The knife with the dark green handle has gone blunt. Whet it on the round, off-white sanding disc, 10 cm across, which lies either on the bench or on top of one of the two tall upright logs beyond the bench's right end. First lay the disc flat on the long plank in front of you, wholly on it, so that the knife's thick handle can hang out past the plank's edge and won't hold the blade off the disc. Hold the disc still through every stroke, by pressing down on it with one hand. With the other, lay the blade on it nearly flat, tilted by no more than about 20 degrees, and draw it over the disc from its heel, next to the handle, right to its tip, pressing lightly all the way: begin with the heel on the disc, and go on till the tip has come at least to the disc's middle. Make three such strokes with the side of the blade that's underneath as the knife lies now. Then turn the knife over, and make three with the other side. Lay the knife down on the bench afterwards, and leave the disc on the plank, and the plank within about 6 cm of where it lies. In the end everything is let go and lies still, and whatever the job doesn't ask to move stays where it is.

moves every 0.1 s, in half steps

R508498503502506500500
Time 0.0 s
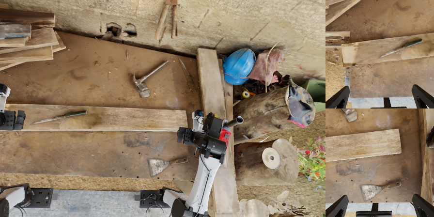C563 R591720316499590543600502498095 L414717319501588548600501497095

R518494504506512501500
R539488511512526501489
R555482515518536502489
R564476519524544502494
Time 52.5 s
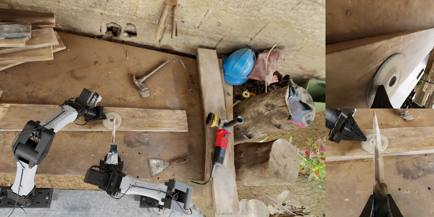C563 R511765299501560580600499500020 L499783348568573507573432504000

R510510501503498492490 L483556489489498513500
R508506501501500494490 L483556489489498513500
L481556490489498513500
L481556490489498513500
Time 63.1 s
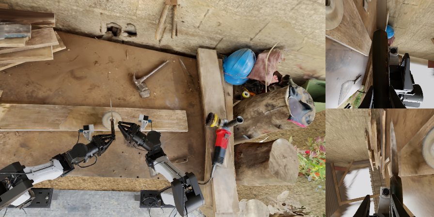C563 R515748330417515554508598485021 L511752315579518558504403524022

R556550521485478469469 L498510498503502538490
R547556530483470461489 L500508498506502546490
R541558535482464457500 L498516496506502552490
R540576527478460454500 L494530495505502558490
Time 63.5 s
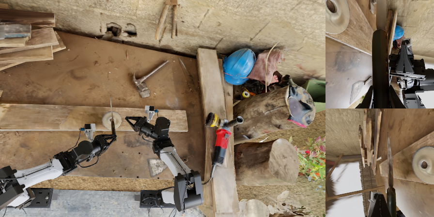C563 R522747339415527544525596490000 L512753315576532557522405523022

R529592514474460452500 L490542495503502562490
R520598502472460452500 L486540495503502564490
R507600489470460452500 L486536495503504564490
R501598484472460452500 L484538497503504564490
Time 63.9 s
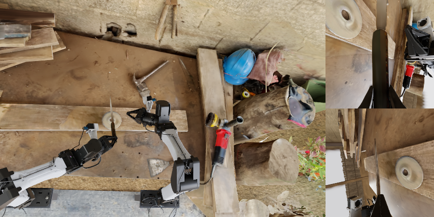C563 R523753346415544530544590494000 L512757314567548556544413522022

R496596482472462452500 L482546498502502566490
R496596480472462452500 L480554496500502568490
R500596482474464450500 L475558494500502568490
R506594481474466448500 L473552494502502568490
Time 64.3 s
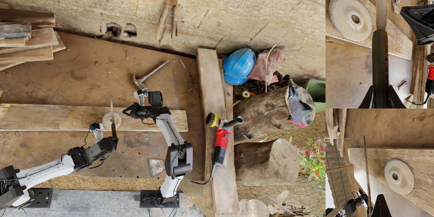C563 R518762351422561511562579504000 L513761313552566554569430520022

R508592475474470450500 L472548496502502568490
R508592471474474454500 L472546496502502568490
R505592461473484464500 L470544497502502568490
R503592460474492472500 L466544497502502570490
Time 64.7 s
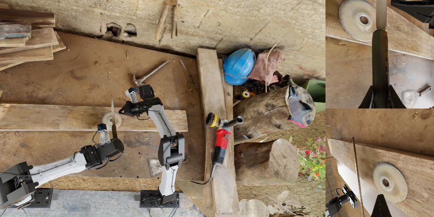C563 R514770352431572500572569512000 L514766313534578553585451518022

R505588461476498480500 L463544495502502572490
R503586468479502484500 L461542495502502572490
R514590473481504486500 L457540496502502572490
R522590476481504486500 L455538496504502570490
